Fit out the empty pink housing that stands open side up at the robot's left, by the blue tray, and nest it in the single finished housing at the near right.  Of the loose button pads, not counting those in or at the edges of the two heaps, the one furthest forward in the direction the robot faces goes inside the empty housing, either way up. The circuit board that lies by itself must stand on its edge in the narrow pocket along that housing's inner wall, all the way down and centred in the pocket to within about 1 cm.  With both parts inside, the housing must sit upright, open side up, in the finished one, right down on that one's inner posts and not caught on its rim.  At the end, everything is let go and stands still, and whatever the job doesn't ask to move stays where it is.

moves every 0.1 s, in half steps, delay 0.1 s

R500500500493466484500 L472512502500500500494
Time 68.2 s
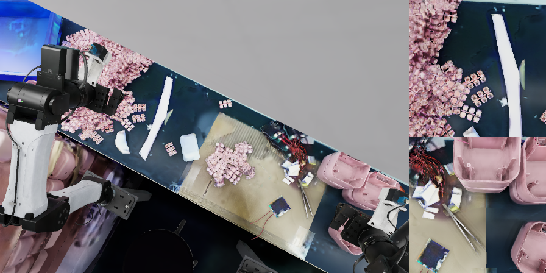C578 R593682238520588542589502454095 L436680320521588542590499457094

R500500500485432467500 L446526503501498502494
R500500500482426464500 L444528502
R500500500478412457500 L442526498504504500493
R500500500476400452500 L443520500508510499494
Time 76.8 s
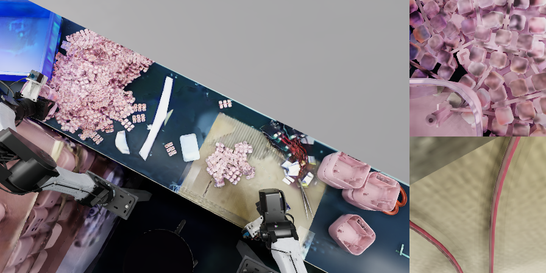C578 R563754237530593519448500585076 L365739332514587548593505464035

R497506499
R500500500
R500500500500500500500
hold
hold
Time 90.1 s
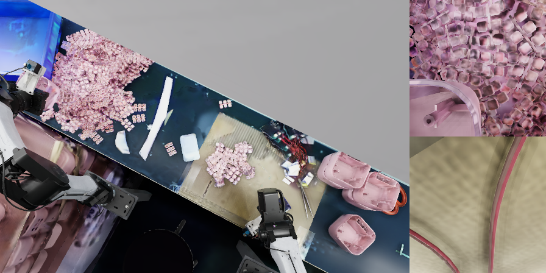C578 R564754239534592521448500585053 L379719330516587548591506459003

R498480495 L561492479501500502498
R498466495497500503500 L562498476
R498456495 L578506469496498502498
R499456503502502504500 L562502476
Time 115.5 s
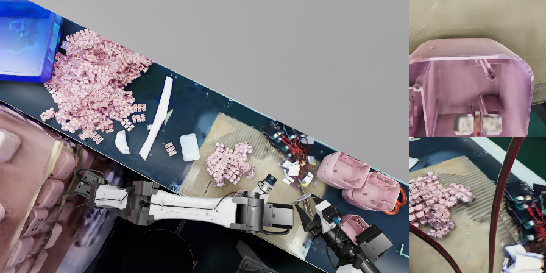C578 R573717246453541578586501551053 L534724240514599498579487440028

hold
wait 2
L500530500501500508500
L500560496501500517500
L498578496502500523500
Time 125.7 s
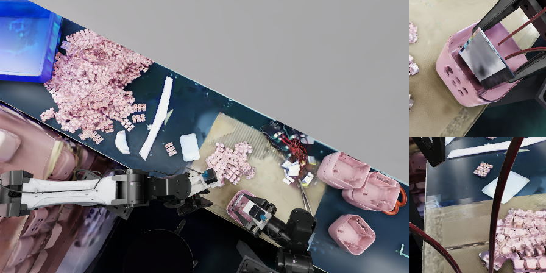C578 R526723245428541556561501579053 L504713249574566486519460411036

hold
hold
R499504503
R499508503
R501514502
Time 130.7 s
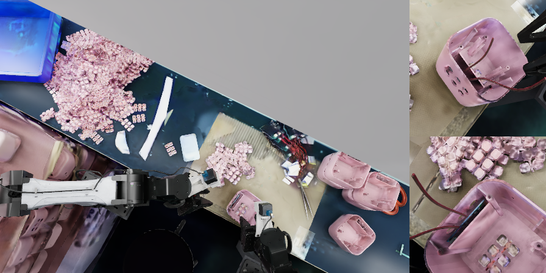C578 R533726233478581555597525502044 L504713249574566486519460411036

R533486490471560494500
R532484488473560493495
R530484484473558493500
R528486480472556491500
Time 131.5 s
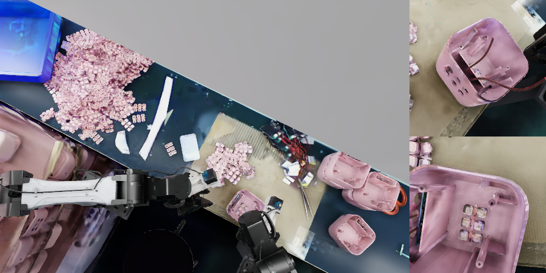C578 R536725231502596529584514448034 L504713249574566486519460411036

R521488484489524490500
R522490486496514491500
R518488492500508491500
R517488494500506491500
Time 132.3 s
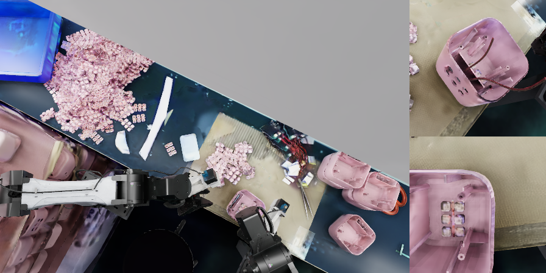C578 R538724229508597523579508439034 L504713249574566486519460411036

hold
hold
hold
hold
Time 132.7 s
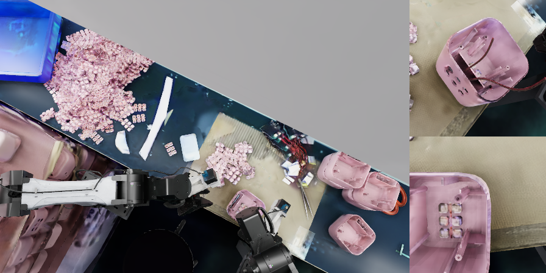C578 R539724229509597523579507439034 L504713249574566486519460411036

R511524510
R522542519500502500500
R523554521
R515558518
R505552515
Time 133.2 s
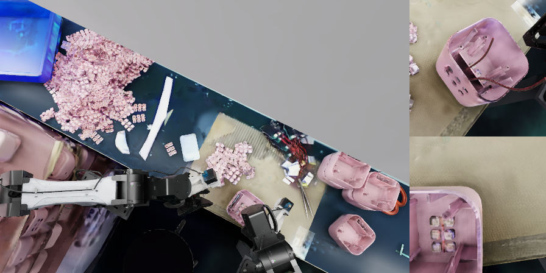C578 R542729231510597523577507437034 L504713249574566486519460411036

R501550513
R501540511
R497536508
R496534506
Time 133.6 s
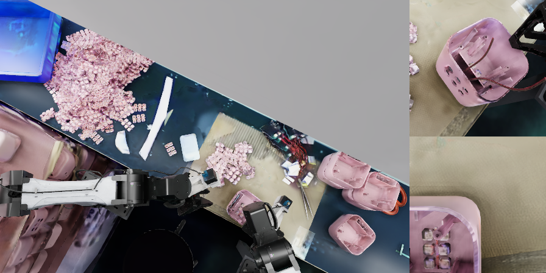C578 R543733232511596524578507438034 L504713249574566486519460411036

R496536502
R497536499
R497536499
R497532499
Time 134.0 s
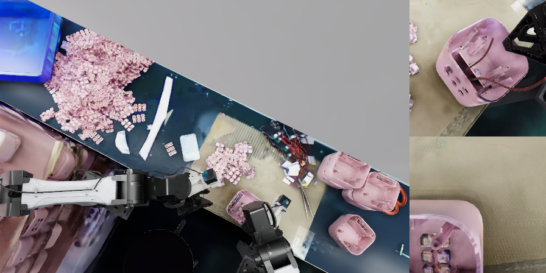C578 R543736232510596525578508438034 L504713249574566486519460411036

R497526499
R497522499
R497520499
R498520496
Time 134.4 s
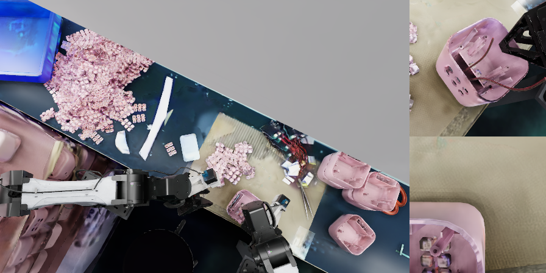C578 R543737233510596525578508438034 L504713249574566486519460411036

R499520494
R499520494
R498516495
R497508499
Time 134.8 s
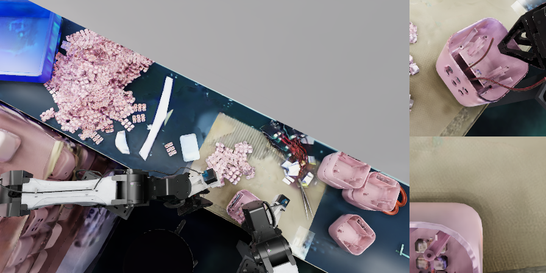C578 R543739232510597523578507438034 L504713249574566486519460411036

R496502500
hold
hold
hold
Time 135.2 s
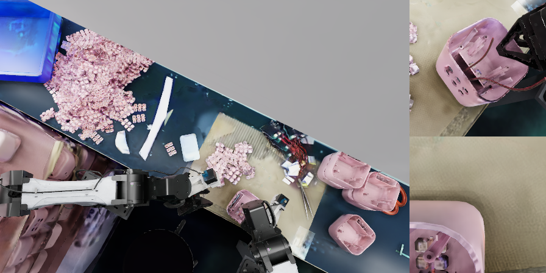C578 R543740232509597523578508438034 L504713249574566486519460411036

hold
R502500499500500500466
R502500499500500500466
R502500499500500500487
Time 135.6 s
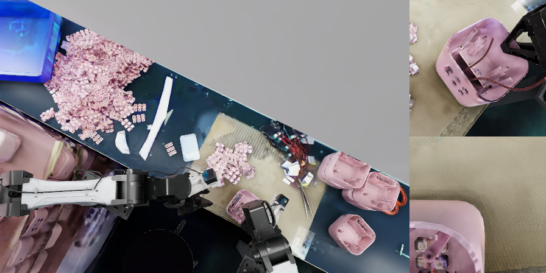C578 R542740232508597524578508438003 L504713249574566486519460411036

hold
hold
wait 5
R506458495
R512414492
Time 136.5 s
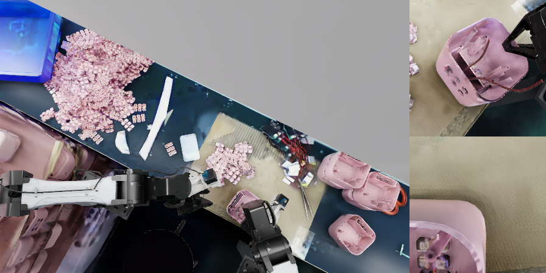C578 R543740232508597523578508438003 L504713249574566486519460411036

R536382497502504499498
R554370508507506501498
R574402504503506501498
R575436496497504499498
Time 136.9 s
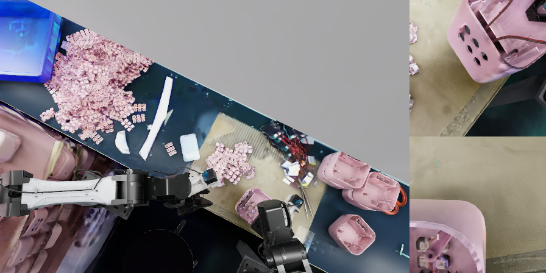C578 R552722233511596525573509433003 L504713249574566486519460411036

R569456497496500502498
R566460505499498503498
R568456513503498503498
R567458518505498502498
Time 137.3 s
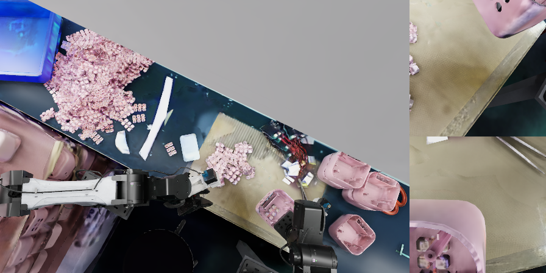C578 R566718231513597519568505427003 L504713249574566486519460411036

R568460515505496502498
R571462512505496502498
R572464509507496501498
R574468504507496501498
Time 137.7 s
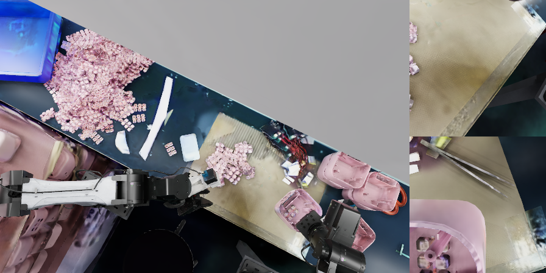C578 R580715230514598517564504423003 L504713249574566486519460411036

R574472499509494500498
R573474497509494500498
R571476492509492500498
R573478491511492499498
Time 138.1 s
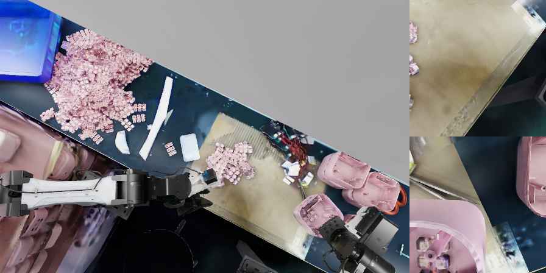C578 R592713225514598516561504421003 L504713249574566486519460411036

R568480491511492499498
R548480500510490498498
R541480508510490498498
R537478509512490497498
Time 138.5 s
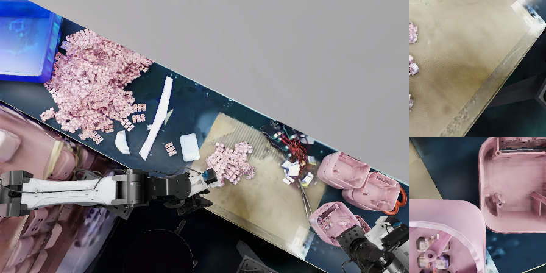C578 R601713220513598515560504420003 L504713249574566486519460411036

R539480509512494497498
R536482508512496497498
R530480513512494497498
R528480518512494497498
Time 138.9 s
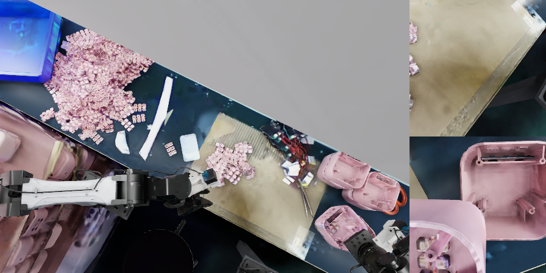C578 R606713217512598515560505420003 L504713249574566486519460411036

R528480518512496497498
R525480517512496497498
R525480515512496497498
R525480517511496495498
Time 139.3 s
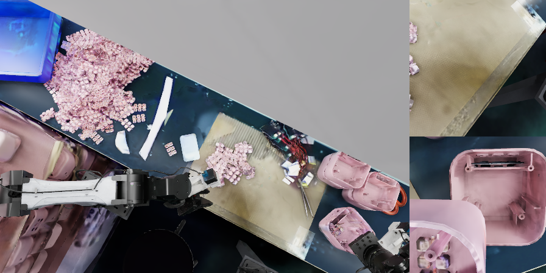C578 R609713216512598516560505420003 L504713249574566486519460411036

R520480520511496495498
R514482522512496497498
R513482523512498497498
R513482523512498497498
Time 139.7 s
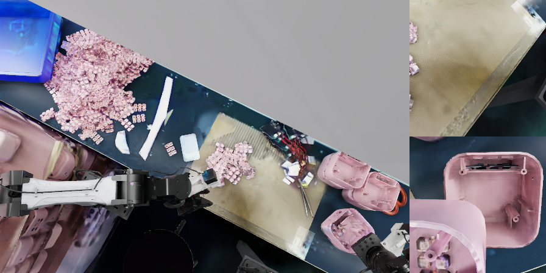C578 R610713216512598516561505421003 L504713249574566486519460411036

R511482524512498497498
R511480524511498495498
R509484520509498496498
R507490515507498497498
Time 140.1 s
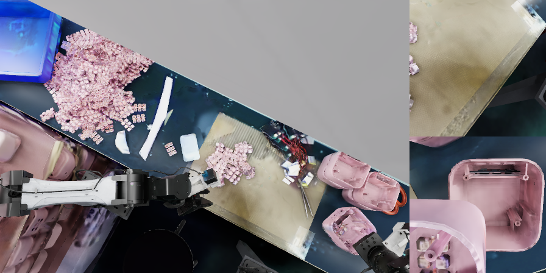C578 R611711217513597519561507421003 L504713249574566486519460411036

R504496509
R502500505
hold
hold
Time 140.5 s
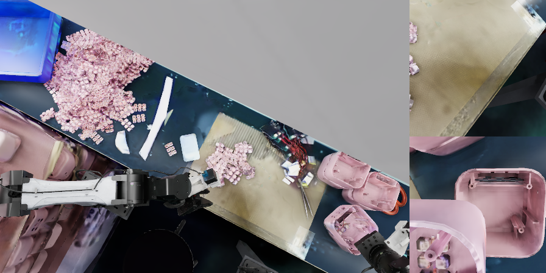C578 R611711219514597521561508421003 L504713249574566486519460411036

hold
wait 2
R522506481508500499498
R542510466514500498498
R544512462517500499498
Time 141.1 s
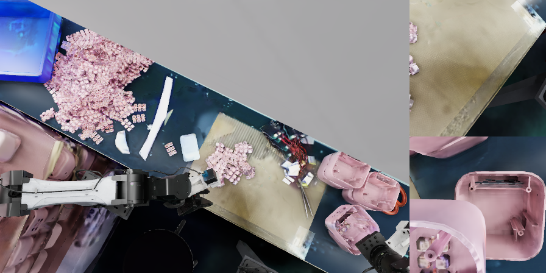C578 R614710216515596524560510421003 L504713249574566486519460411036

R539520469515496500498
R528522480516490501498
R524522485516490501498
R519520485514492502498
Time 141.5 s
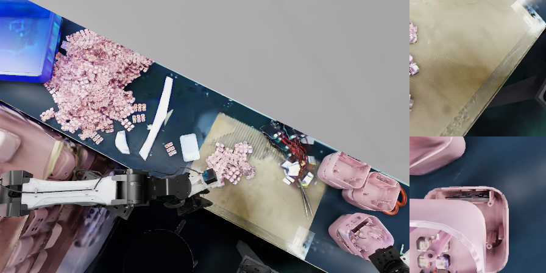C578 R622712210517594531560515421003 L504713249574566486519460411036

R513518490512492501498
R503516497510494502498
R497520499506494504498
R494524501507496506498
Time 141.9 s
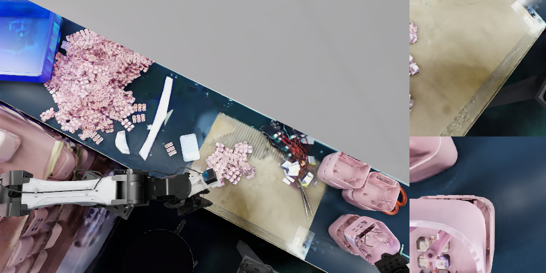C578 R625712209518592535562517423003 L504713249574566486519460411036

R496528500505498506498
R495532498505498506498
R495532498504498505498
R493526499504500505498
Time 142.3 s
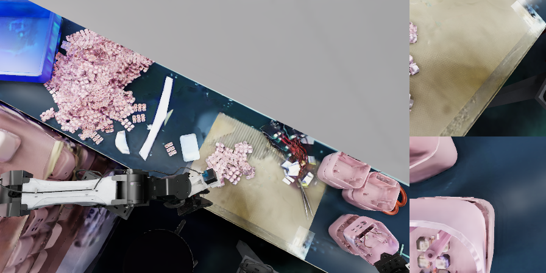C578 R625715208517592536563518424003 L504713249574566486519460411036

R494520501
R494512501
R492512501
R489512501502500505498
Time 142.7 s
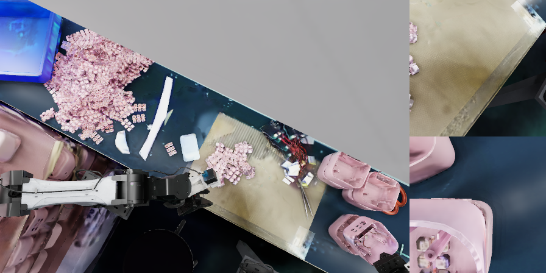C578 R626716208518591536563518424003 L504713249574566486519460411036

R489512501502500505498
R489512501502500505498
R493506499
R496502500
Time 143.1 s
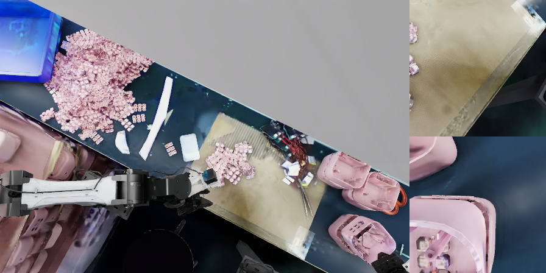C578 R625717208516591537562520424003 L504713249574566486519460411036

hold
hold
hold
hold
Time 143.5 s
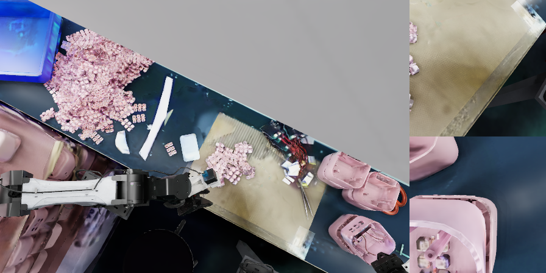C578 R625717208516591538562520424003 L504713249574566486519460411036

R498510501
R498518501
R499520494
R504514489
R506508484
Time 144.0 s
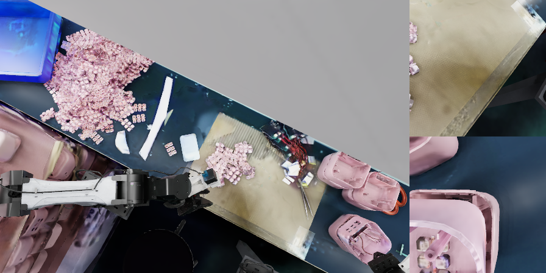C578 R623720208514591538562522424003 L504713249574566486519460411036

R506506480
R505510482
R506514484494498496498
R503516488492498497498
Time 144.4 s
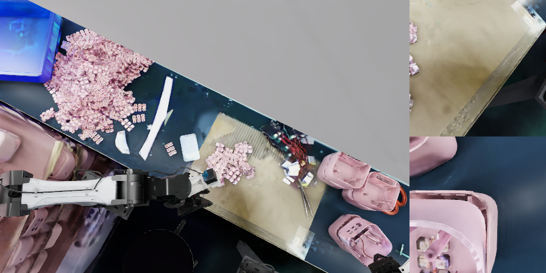C578 R624721207515590540562523425003 L504713249574566486519460411036

R502518490492500497498
R501520493493502499498
R502520495493502499498
R503510501482502499498
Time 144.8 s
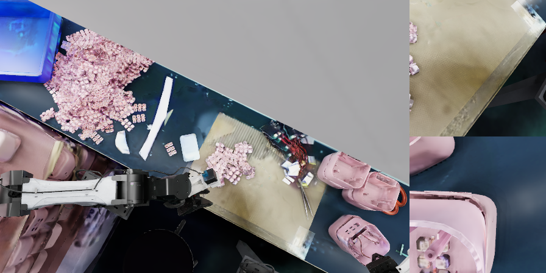C578 R624724207515590540563523425003 L504713249574566486519460411036

R504504505474502501498
R503504501472502502498
R503504501473504504498
R501504502474506505498
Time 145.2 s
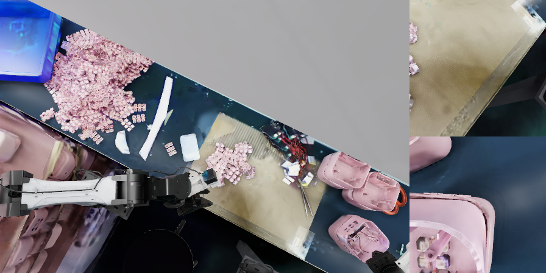C578 R625724208516593534564517425003 L504713249574566486519460411036

R500504504474506505498
R500504504476506504498
R498504501482504504498
R497504499486504504498
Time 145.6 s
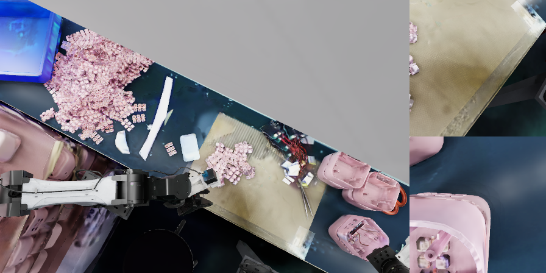C578 R625724210515596525563510423003 L504713249574566486519460411036

R497504499491504504498
R498502496491504504498
R498502496493504503498
R498502496493504503498
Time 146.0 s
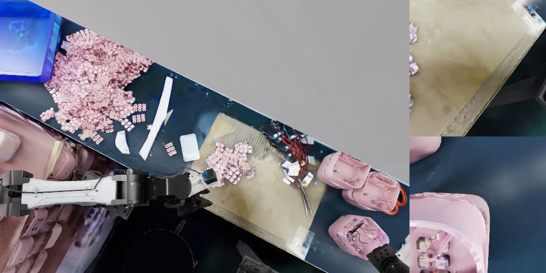C578 R625724210515596524563510423003 L504713249574566486519460411036

R497502497493502503498
R498502496495502502498
R498502496
R498502496
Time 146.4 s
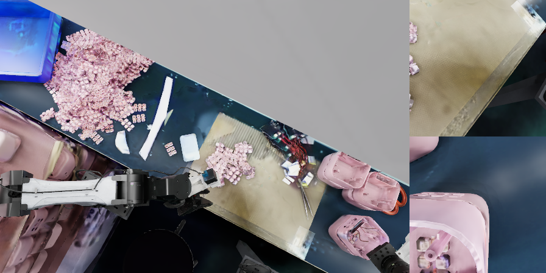C578 R625724210514597522562508422003 L504713249574566486519460411036

R498502496
R498502496
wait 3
R499502498498500501526
R499502498500500500526
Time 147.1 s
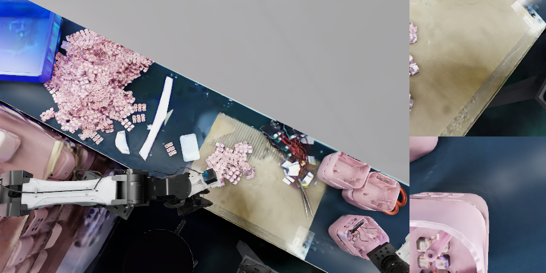C578 R625724210514597521562508422009 L504713249574566486519460411036

R499500498500500500519
hold
R503500503
R503500503
R503464503
R502430504
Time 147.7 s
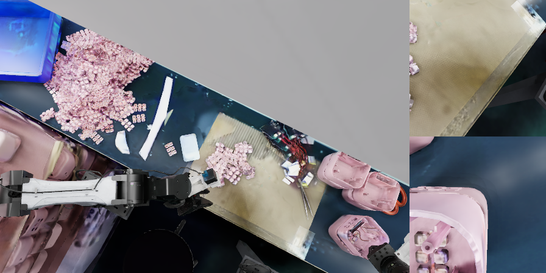C578 R624724209513597520561508421027 L504713249574566486519460411036

R489400501
R474392496
R445402490
R428402487
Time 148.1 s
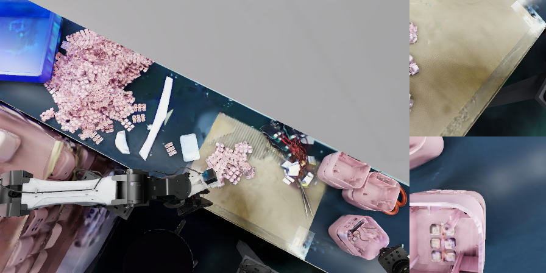C578 R624710209515597521562507422027 L504713249574566486519460411036

R440426490
R459452492
R476480496
R487488500
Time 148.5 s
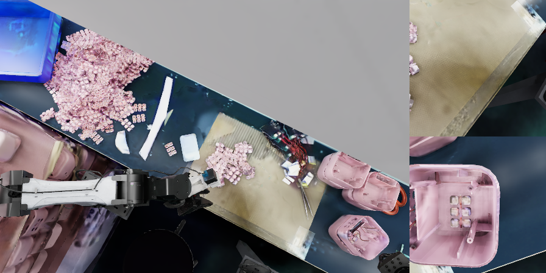C578 R617702208513597520562508422027 L504713249574566486519460411036

R494488501
R497486503
R499486503
R499488503
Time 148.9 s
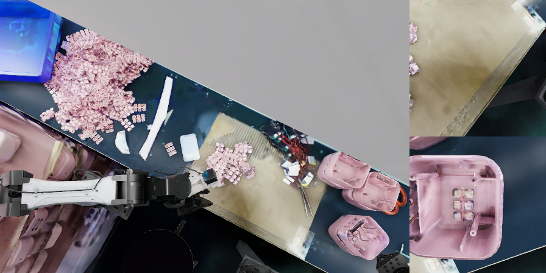C578 R617701207513597520561508422027 L504713249574566486519460411036

R499494503
R499496503
R499496503
hold
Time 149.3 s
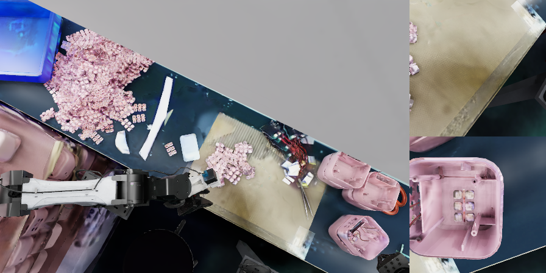C578 R617700208513597520561508421027 L504713249574566486519460411036

hold
hold
hold
hold
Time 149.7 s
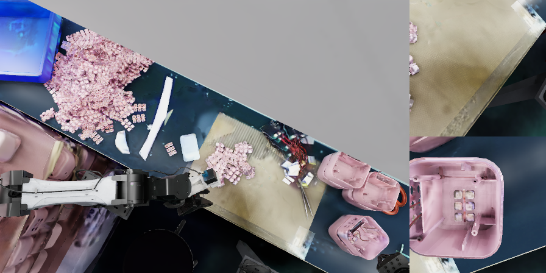C578 R617700208514597520561508421027 L504713249574566486519460411036

hold
hold
hold
hold
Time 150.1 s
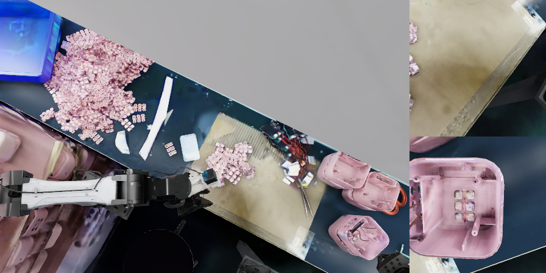C578 R617700208514597521561508422027 L504713249574566486519460411036

hold
hold
hold
hold
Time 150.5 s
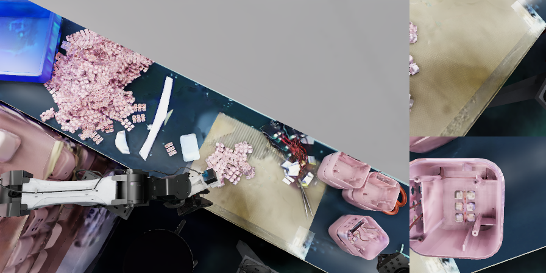C578 R617700208514597521561508422027 L504713249574566486519460411036

done
